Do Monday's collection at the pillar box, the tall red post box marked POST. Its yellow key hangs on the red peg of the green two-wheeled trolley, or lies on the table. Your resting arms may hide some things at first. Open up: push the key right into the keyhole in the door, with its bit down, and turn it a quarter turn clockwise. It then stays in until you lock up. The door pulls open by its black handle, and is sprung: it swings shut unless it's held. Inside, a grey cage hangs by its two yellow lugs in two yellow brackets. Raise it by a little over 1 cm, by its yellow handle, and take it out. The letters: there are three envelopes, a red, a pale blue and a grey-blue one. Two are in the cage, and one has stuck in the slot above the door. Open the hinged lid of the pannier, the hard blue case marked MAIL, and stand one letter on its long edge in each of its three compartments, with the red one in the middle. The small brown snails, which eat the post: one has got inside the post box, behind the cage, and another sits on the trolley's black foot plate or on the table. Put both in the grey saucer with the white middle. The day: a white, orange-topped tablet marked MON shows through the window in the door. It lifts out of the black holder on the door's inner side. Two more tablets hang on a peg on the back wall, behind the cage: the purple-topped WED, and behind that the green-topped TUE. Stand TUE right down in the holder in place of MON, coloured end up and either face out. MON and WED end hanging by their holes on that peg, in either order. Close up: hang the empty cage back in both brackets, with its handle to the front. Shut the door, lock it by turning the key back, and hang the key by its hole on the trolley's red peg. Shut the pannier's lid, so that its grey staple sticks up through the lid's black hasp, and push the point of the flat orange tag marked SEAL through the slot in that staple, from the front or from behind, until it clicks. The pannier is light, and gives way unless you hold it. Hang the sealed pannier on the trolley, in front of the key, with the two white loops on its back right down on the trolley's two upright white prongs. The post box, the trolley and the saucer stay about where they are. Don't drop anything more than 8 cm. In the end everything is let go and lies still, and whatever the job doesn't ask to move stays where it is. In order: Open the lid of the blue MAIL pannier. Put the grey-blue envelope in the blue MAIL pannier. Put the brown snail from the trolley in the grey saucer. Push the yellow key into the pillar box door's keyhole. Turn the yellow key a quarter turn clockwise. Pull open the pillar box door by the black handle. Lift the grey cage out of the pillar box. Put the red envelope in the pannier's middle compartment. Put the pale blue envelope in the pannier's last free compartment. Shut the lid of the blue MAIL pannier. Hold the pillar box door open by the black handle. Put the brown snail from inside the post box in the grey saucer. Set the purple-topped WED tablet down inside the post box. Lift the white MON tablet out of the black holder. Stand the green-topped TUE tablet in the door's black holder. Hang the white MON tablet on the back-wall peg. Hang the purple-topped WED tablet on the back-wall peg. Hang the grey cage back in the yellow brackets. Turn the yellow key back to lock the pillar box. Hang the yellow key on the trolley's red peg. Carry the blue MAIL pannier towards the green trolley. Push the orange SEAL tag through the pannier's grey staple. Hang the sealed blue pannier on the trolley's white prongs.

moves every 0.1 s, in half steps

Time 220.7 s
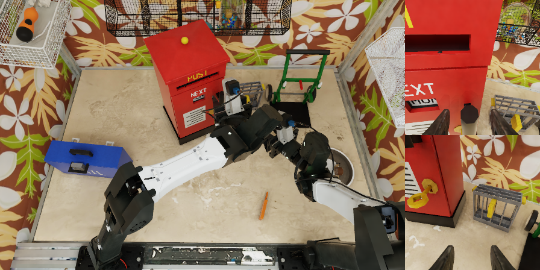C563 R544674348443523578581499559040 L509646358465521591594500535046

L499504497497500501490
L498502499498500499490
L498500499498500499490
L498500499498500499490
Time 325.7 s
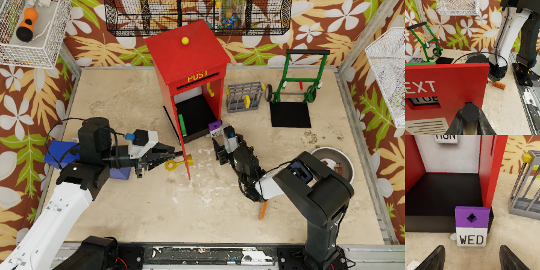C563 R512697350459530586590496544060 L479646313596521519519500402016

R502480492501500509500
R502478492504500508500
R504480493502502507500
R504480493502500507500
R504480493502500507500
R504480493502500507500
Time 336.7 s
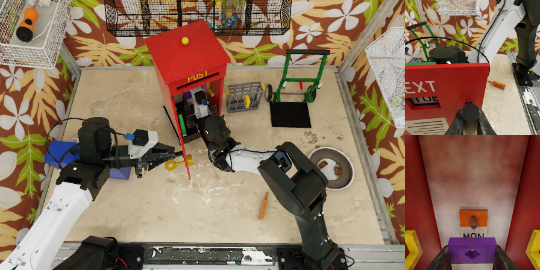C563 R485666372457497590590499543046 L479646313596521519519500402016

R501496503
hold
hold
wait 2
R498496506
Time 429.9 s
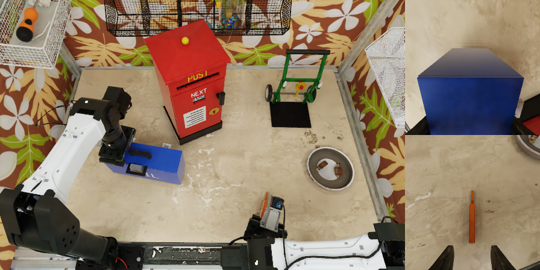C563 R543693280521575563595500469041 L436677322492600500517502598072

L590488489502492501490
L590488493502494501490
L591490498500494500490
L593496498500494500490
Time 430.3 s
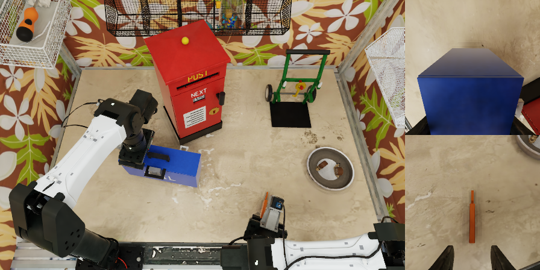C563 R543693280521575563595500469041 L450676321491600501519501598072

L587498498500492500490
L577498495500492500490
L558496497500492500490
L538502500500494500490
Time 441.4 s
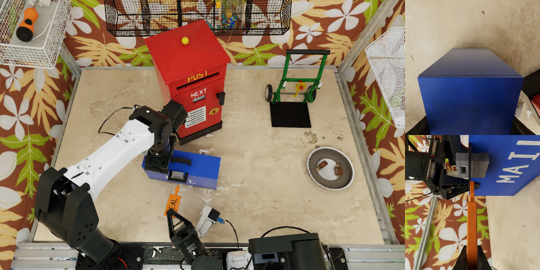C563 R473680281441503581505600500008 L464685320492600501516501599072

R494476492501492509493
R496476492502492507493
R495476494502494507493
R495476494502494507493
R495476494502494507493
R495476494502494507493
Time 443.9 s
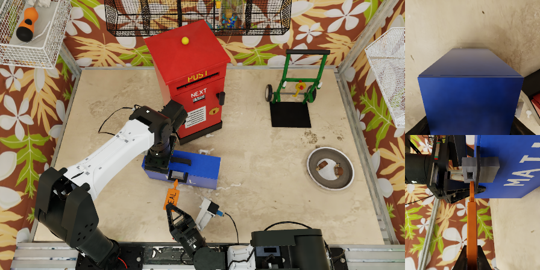C563 R472678285439500579502600501008 L464685320492600501516501599072

R500494500
R500494500
R500494500
R500494500
R500494500
R500494500
R500496500
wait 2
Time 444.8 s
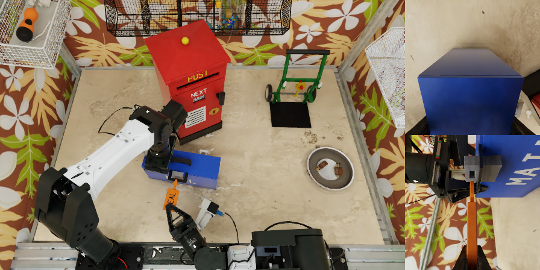C563 R472677284439500579501600501008 L464685320492600501516501599072

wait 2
R503502505500502500493
R503502509
R503502511
R503502511501504498493
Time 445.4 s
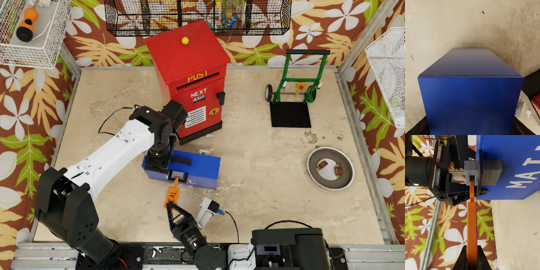C563 R472677286440500580501600501008 L464685320492600501516501599072

R501502511
R501502511
R500502513
R500502513
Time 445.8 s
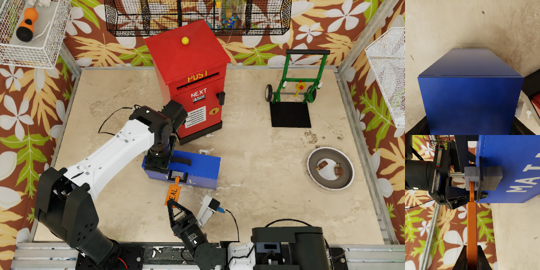C563 R473677288441500580501600501008 L464685320492600501516501599072

R500502513
R500502513
R500502515
R500502515500502500493
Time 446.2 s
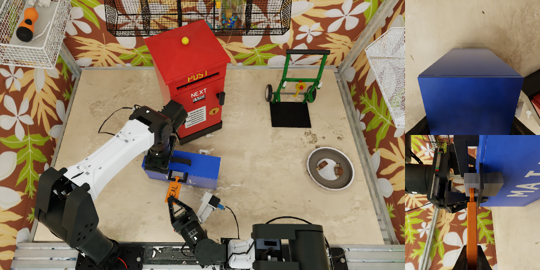C563 R473677290441500580501600501008 L464685320492600501516501599072

R501502517
R502502520
R503502524
R502502526
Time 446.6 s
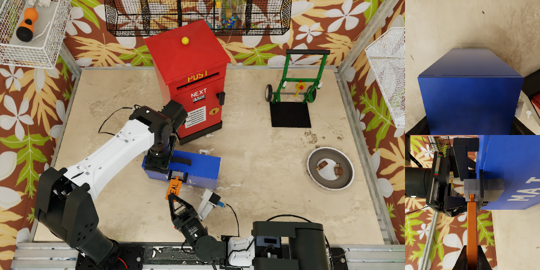C563 R473677292441500581501600501008 L464685320492600501516501599072

R503502524
R503502522500502500493
R502502513
R500502506
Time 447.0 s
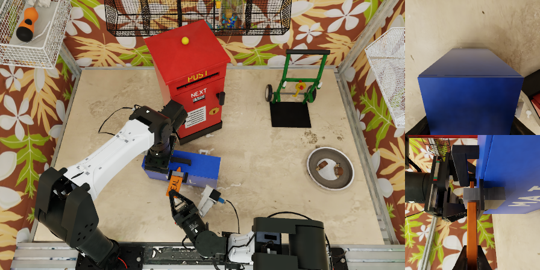C563 R473677294441499581501600502008 L464685320492600501516500599072

R501502509
R501502509
R501502509
R501502509
R501502509
R502502507
R502502507500502500523 L498502499500500500522
R502502507500502500523 L498502499500500500522
R500502506500502500518 L498500499500500500520
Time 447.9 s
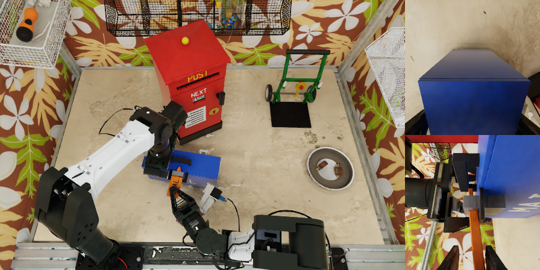C563 R474677297443499582501600502030 L463686320491600500516501599092

R495502494 L499494502
R495502490 L499492502
R494502487 L499492502
R494502487 L499492502
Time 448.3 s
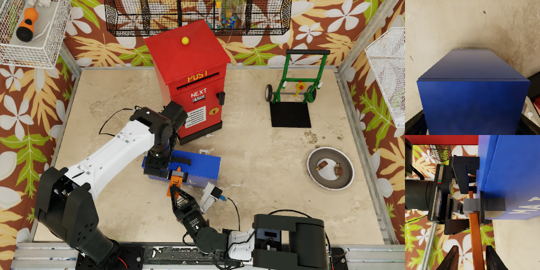C563 R475677297443499582501600502030 L464686320491600501516501599092

R494502487 L499492502
R508502463 L500462500
R524502436 L498432499
R518498424500498494500 L498408499
R507486427501500490500 L497398497
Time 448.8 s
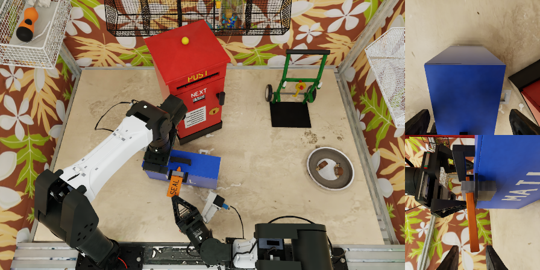C563 R476678288440500580503600502030 L465678322493600503516498599092

R452464453501504469500 L469414486500516506500
R407456470505504445500 L442428477500532513500
R388450489503502425500 L403452482505556516500
R406470499503500406500 L374460493512574516500
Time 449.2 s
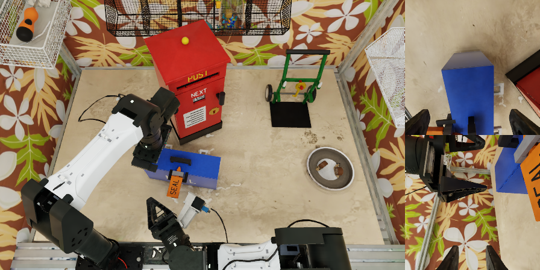C563 R460663285441506580514599502030 L457670320490599505529498596092

R450506520500500389540 L357476507515586518500
R477516539496500381540 L362484525519596519500
R511520558490500379539 L377488536521602521500
R538528567484502377519 L387488539522604524500
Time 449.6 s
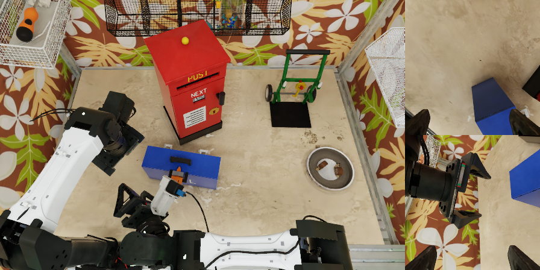C563 R452653292448528581549587501083 L434671320487598513562498578092

R570556564481504376510 L406484539520598523500
R592576559477504373500 L419482535520590523500
R613590549477506375500 L442478532517578518500
R622590539478508379500 L454478527517566514500
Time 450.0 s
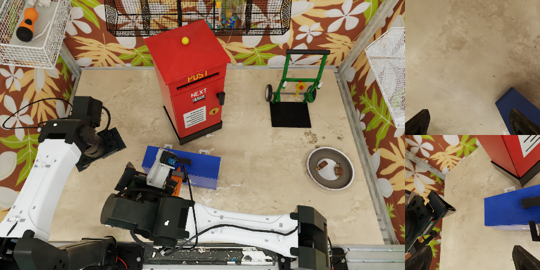C563 R460656304472555579583555491088 L420672323485596522586502551092

R619586523480506391500 L478476524514548509500
R609576514484506400500 L493476521513532504500
R594562507489504417500 L505476518512522502500
R578546504493504431500 L505476516513514500500
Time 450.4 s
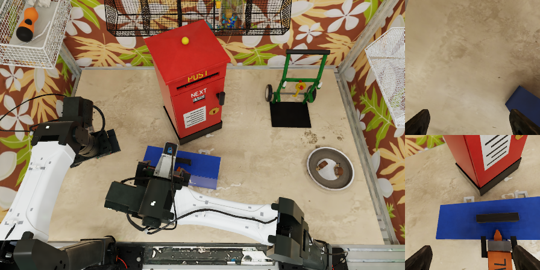C563 R472665308499567574597518484088 L417672324485596525592504539092

R558530497495502450500 L506476514513510498500
R539516496498500466500 L504476514511508497500
R527510496502500475500 L505476512511506497500
R520506496502500482500 L505476512511506497500
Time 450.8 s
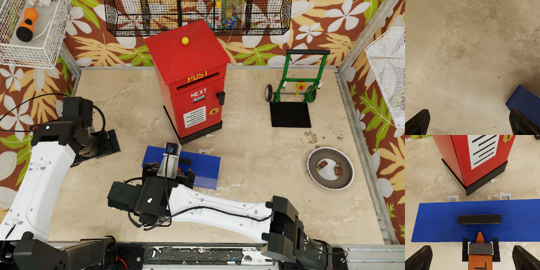C563 R476667308507569572598506484088 L417672324485596526593504538092

R516506497503500484500 L504476514511504497500
R513506498502500486500 L504476514511504497500
R513506498504500487500 L505476512511504497500
R511506497504500487500 L505476512511504497500
R511506497504500487500 L504476514511504497500
R513506498504500487500 L504476514511504497500
R513506498504500487500 L504476514511504497500
R511506497504500487500 L505476512511504497500
R513506498504500487500 L504476514511504497500
R513506498504500487500 L505476512511504497500
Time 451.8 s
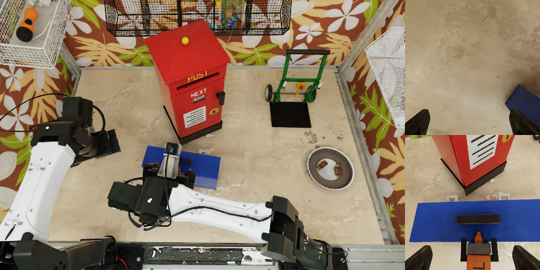C563 R477667308508569572599506484088 L417672324486596526593504537092

R511506497504500487500 L504478514511504497500
R513506498504500487500 L502478513511504499500
R513506498504500487500 L502478513511504499500
R513506498504500487500 L503478511511504499500
R511506497504500487500 L503480511511504499500
R511506497504500487500 L503480511511504499500
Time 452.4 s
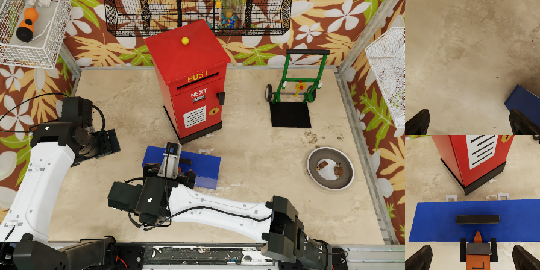C563 R477667308508569572599505484088 L418671324486595527593503537092

R511506499504500487500 L503480511509504499500
R510506501504500489500 L501482509509504499500
R508506501504500489500 L501482509509504499500
R508506501504500489500 L501482509509502499500
R508506501504500489500 L501482509509502499500
R512520516504500489500 L501482509509502499500
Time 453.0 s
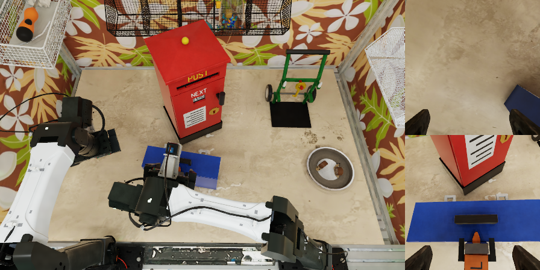C563 R477667308509569572599504484088 L418671324486595527593503537092

R514532530506500489500 L501482509509502499500
R515536532505500491500 L501482509509502499500
R511528533506500495500 L501482509509502499500
R502512528506498500500 L501484509507502498500
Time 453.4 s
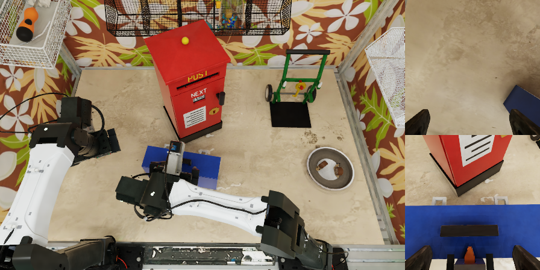C563 R480675313513569571599499483088 L418670325487595529593502536092

R499504523506498502500 L501488509
R501496515506498502500 L499492508
R502494513 L499492508
R505494512 L498492508
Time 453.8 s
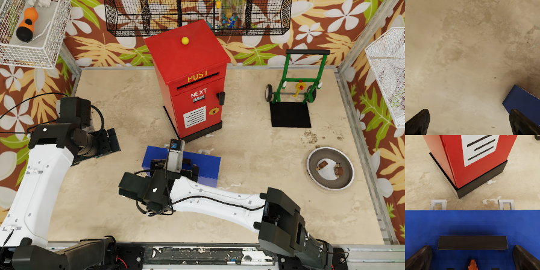C563 R479677315512569572599499484088 L418670325487595529593501536092

R506494514 L499492508
R508494515 L499492508
R506492514 L499492508
R507492511 L499492508
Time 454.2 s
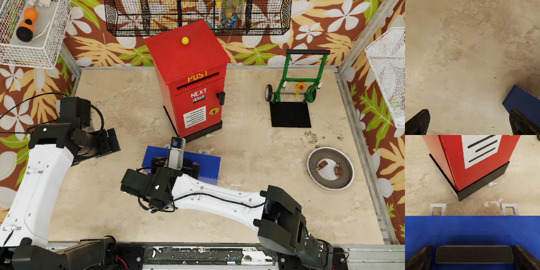C563 R479678318512568572599500485088 L418670325487595529593501536092

R506492506 L499492508
R508492502 L499492508
R506492502 L498494506
R506492500
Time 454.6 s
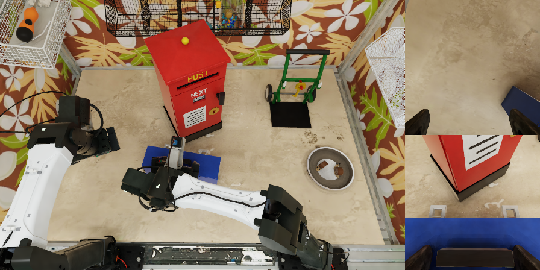C563 R479678318511568572599500485088 L418669325487594531593501536092

R508492501
R508492501
R506492500
R506492500
R508492501
R508492501
R508492501
R506492500
R506492500
R506492500
R506492500
R508492501
R506492500
R506492502
R504492501
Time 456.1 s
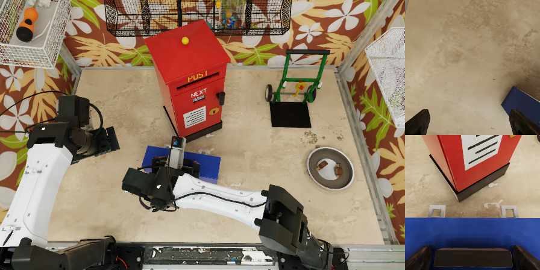C563 R480678318511568572599500485088 L418669326487594531593501536092

R504492501
R504492501
R504492501
R504492501
R504492501
R504492501
R504494501
R504496501
R504496501
R502496501
R502496501
R502496501
R502496501
R502496501
R502496501
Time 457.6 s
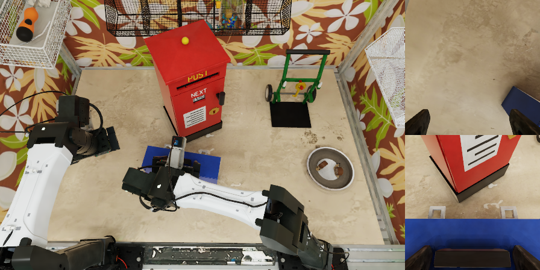C563 R480678318511568573599500485088 L418669326487594531593501536092

R502496501
hold
hold
hold
hold
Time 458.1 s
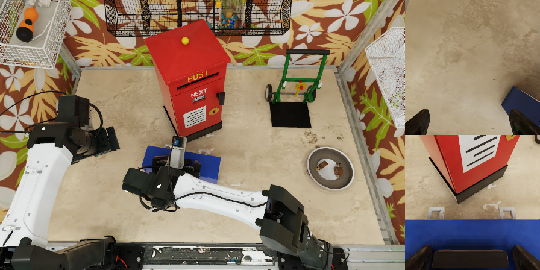C563 R480678318512567573599499485088 L418669326487594531593501536092

R498498499500500500460
R498498499500500500460
R498498499500500500460
R498498499500500500460
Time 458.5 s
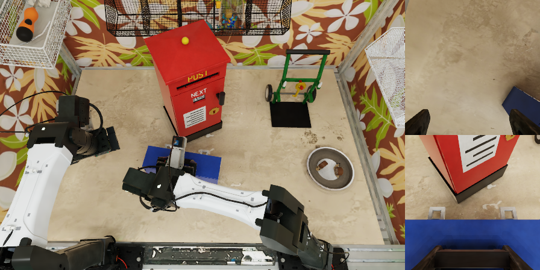C563 R481678318512567573599499484064 L418669326487594531593501536092

R498498499500500500460
R498498499500500500460
hold
hold
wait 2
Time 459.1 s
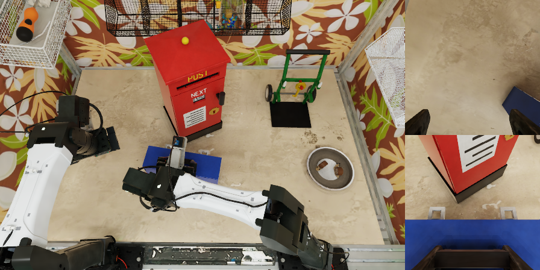C563 R481678318512567573599499484064 L418669326487594531593501536092

R502478501
R504456501
R510438501
R515426500
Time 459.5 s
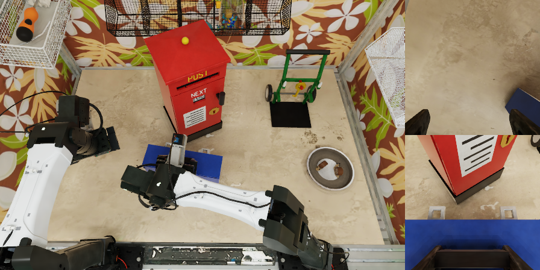C563 R481673318513568572599498484064 L418669326487594531593501536092

R528424498
R539418498
R549410497
R556402497505500506490
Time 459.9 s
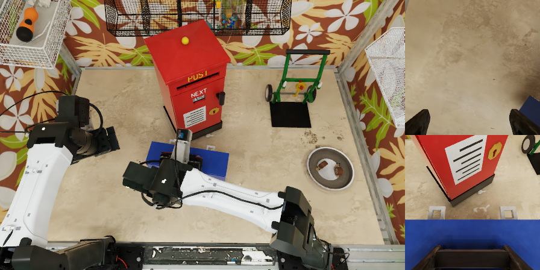C563 R486664317514568572599497484064 L418669326487594531593501536092

R540424500505498506490
R523450501505498504490
R508476502
R501488504
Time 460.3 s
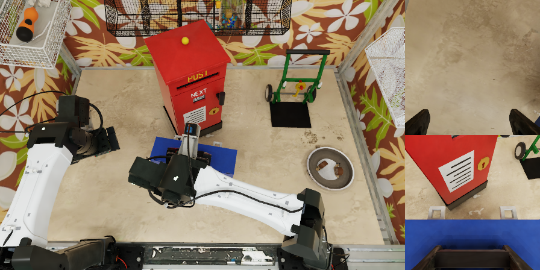C563 R490658316513568572599499483064 L418669326487594531593501536092

R499488504
R499488504
R499488504
R498488506
R498488506
R498488506
R498488506
R498488506
R499488504
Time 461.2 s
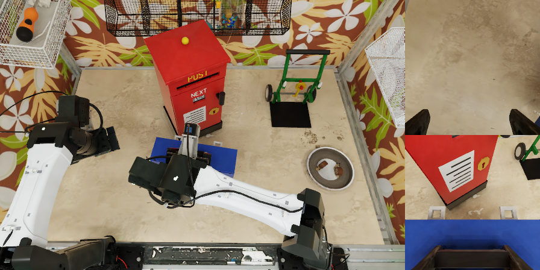C563 R491658316513568572599498484064 L418669326487594531593501536092

R499488504
R499490504
R499490504
R499490504
R499490504
R501490504
R501490504
R501490504
R501490504
R501490503
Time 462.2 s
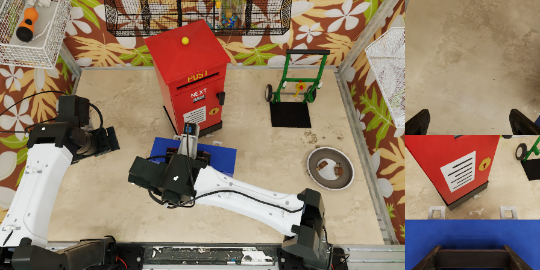C563 R490657317512568572599498485064 L418669326487594531593501536092

R501490503
R501492503
R501494503
R501494503
R531488501494496498490
R559482500487492496490
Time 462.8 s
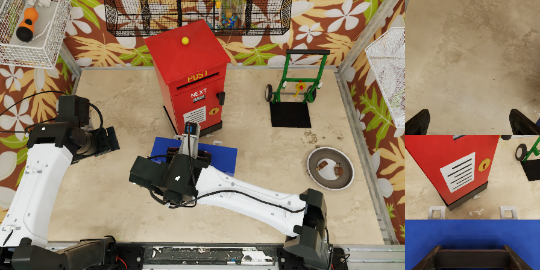C563 R492657317513569572599497485064 L418669326487594531593501536092

R580476500479488493490
R584474508478488497490
R579482510478488497490
R575498514477486495490
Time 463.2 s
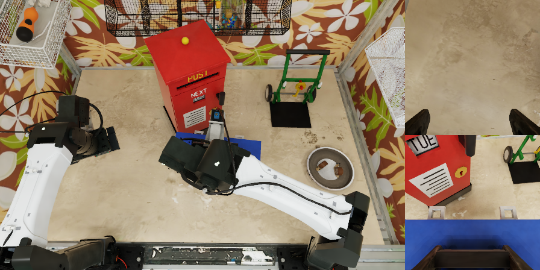C563 R508650319513574566599495487064 L418669326487594531593501536092

R568508517478488495490
R564512523480488498490
R561510526481488500490
R558510529484490505490
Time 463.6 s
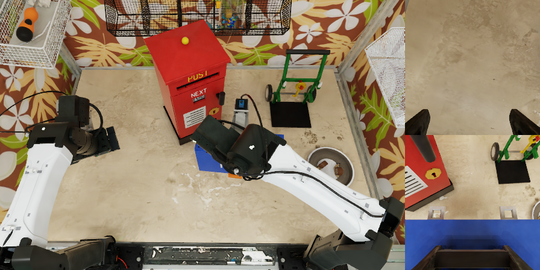C563 R524650324515579560599490488064 L418669326487594531593501536092

R555510530486490506490
R553512532487490508490
R550516535489488509490
R549518537490488512490
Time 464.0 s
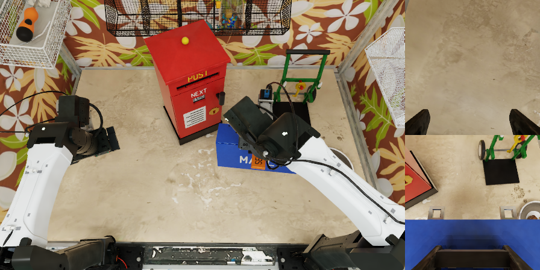C563 R538651329516582555599489487064 L418669326487594531593501536092

R546520540490488512490
R543518543493486515490
R540518546497486516490
R540518546498484518490
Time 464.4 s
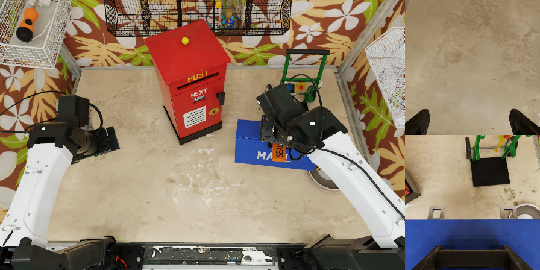C563 R552654334516585551599490486064 L418669326487594531593501536092

R539512550503482518490
R537508556507482519490
R534506559510480520490
R534498563517478520490
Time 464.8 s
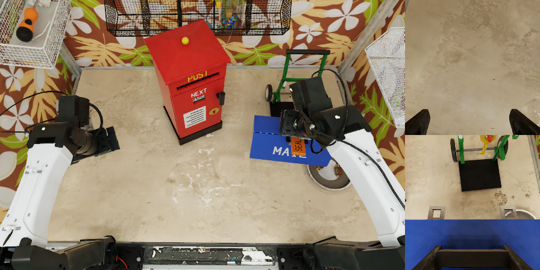C563 R566656339513586550599493487064 L418669326487594531593501536092

R536492566522478517490
R535484568526476517490
R533472575529476514490
R531462581534474511490
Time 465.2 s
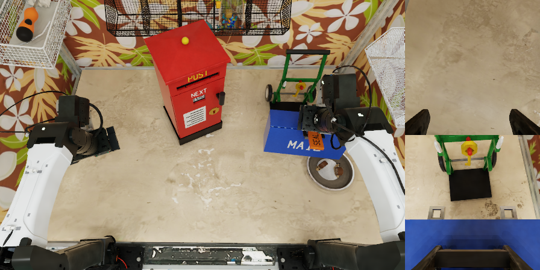C563 R578656344510583554599496489064 L418669326487594531593501536092

R528458584535474509490
R506464573530476510490
R487472574524478510490
R473480579520480510490
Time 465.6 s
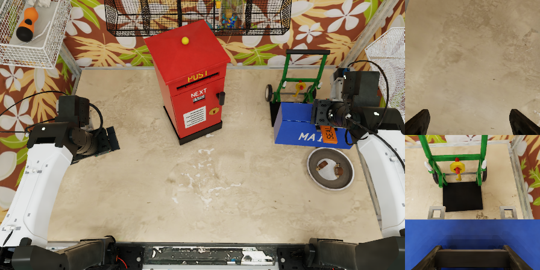C563 R585654349509580560600495492064 L418669326487594531593501536092

R470482589517484512490
R471478591520486510490
R472472588522488511490
R472468573522488511490
